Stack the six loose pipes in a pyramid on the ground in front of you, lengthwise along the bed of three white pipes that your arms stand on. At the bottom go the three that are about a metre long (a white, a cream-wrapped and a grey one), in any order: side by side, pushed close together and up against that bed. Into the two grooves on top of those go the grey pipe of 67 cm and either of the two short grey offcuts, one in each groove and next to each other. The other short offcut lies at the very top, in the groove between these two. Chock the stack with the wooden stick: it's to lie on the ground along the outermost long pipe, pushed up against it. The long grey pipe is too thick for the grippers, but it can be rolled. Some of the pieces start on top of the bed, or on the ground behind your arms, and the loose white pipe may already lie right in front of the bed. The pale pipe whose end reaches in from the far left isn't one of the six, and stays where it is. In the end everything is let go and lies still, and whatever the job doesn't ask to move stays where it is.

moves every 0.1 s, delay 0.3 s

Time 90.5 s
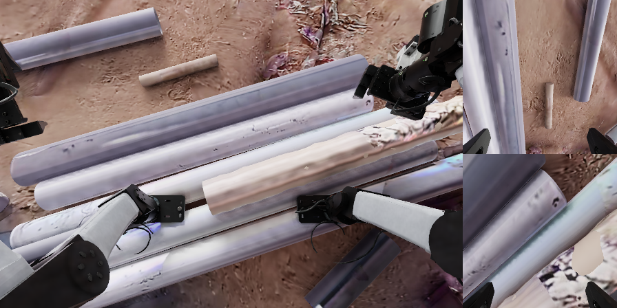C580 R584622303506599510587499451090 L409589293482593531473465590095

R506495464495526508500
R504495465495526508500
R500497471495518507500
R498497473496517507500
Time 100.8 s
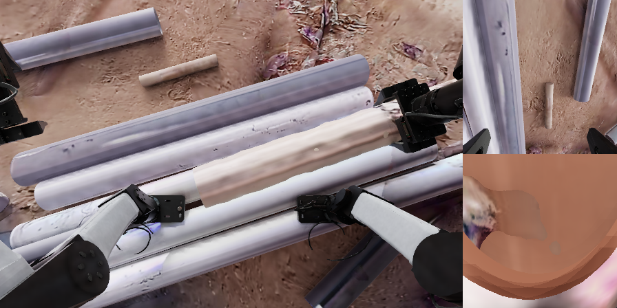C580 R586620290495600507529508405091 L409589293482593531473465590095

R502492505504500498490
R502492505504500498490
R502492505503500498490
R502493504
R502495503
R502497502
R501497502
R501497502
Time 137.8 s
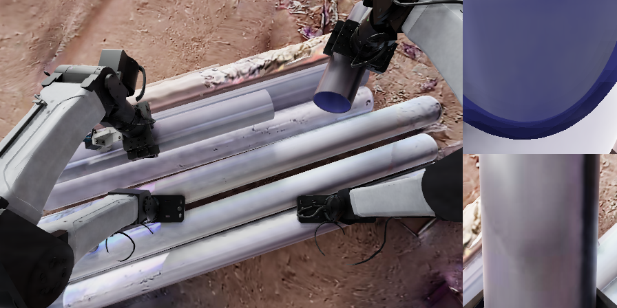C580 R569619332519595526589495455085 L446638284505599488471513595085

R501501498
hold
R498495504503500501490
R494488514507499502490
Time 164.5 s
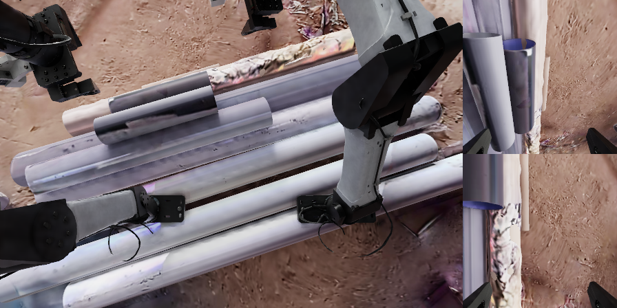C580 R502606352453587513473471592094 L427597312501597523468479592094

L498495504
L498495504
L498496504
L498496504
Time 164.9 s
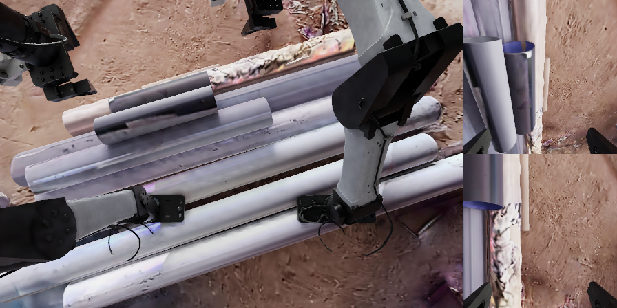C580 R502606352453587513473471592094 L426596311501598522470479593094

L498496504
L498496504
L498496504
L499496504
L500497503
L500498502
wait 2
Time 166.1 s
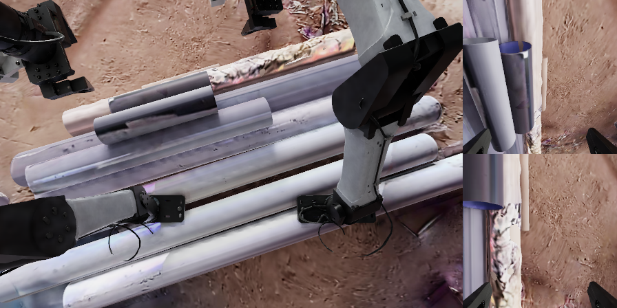C580 R502606352453587513473471592094 L426595312501597523471478593094

hold
hold
hold
hold
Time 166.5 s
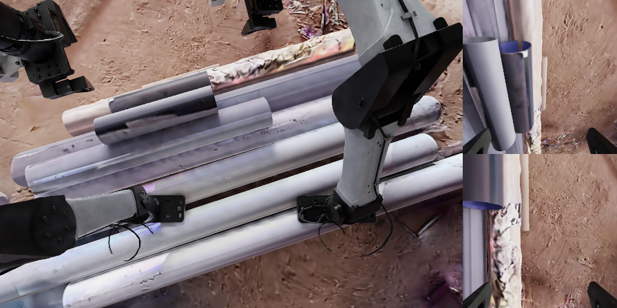C580 R502606352453587513473471592094 L426595312501597523471478593094

hold
hold
hold
hold
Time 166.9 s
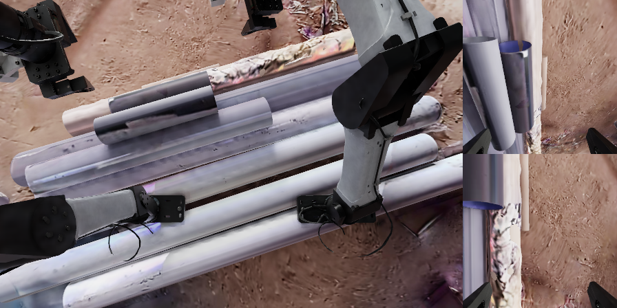C580 R502606352453587513473471592094 L426595312501597523471478593094

done
